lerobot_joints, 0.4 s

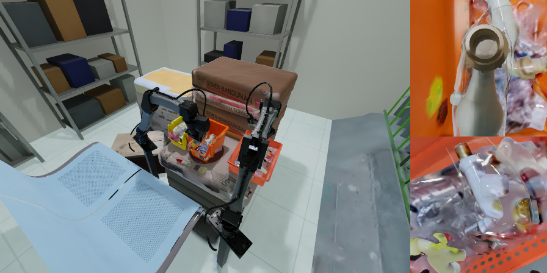R joints 20 122 133 -93 -3 -57, 395 -247 204, 13 10 -99, 97 -23 10, 67. L joints -69 119 113 -81 -19 -81, 197 37 146, 33 7 -94, 21 -98 0, 28. Camera -290 -566 841, 50 56 -66, 74 -67 0
{"right_j1.pos": 20.2, "right_j2.pos": 121.6, "right_j3.pos": 133.3, "right_j4.pos": -92.8, "right_j5.pos": -3.1, "right_j6.pos": -56.9, "right_grip.pos": 72, "left_j1.pos": -69.3, "left_j2.pos": 118.6, "left_j3.pos": 113.1, "left_j4.pos": -81.3, "left_j5.pos": -19.4, "left_j6.pos": -81.0, "left_grip.pos": 30}

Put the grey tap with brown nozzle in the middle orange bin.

{"right_j1.pos": 20.6, "right_j2.pos": 122.4, "right_j3.pos": 134.4, "right_j4.pos": -92.6, "right_j5.pos": -2.4, "right_j6.pos": -56.2, "right_grip.pos": 72, "left_j1.pos": -69.0, "left_j2.pos": 120.1, "left_j3.pos": 109.7, "left_j4.pos": -77.8, "left_j5.pos": -19.9, "left_j6.pos": -81.2, "left_grip.pos": 0}
